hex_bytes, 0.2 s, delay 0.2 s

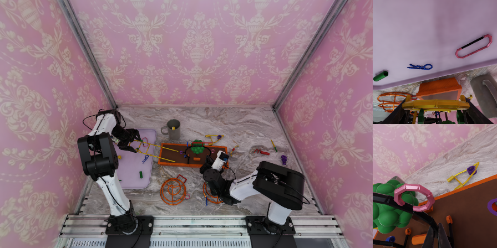R 110 784 405, -10 26 96, 85 53 -5, 6. L -270 780 479, 42 91 0, 25 -12 96, 66. Camera 882, 0 78 63, 100 0 0

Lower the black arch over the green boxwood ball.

7AD8238638007F6802FFF7A67F08D1806805808BC6
